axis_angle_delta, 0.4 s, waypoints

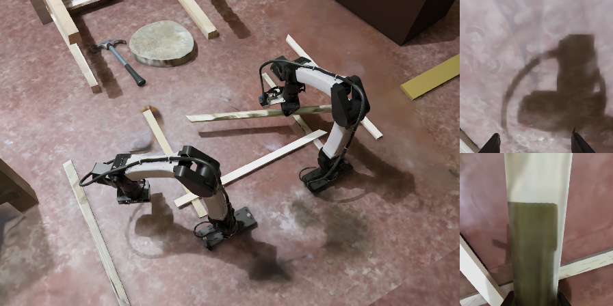R 276 -202 109, 2 -1 -100, 92 -40 3, 31. L 207 455 103, 3 1 -100, -38 -92 -2, 56. Camera -378 419 1292, 44 -24 -87, -49 -87 0

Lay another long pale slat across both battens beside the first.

right position: -0.8 10.7 -3.1; rotation: 0.00 0.07 1.00 23.2; gripper: 0.0
left position: -3.0 16.7 -3.3; rotation: -0.04 0.06 1.00 22.8; gripper: 5.5
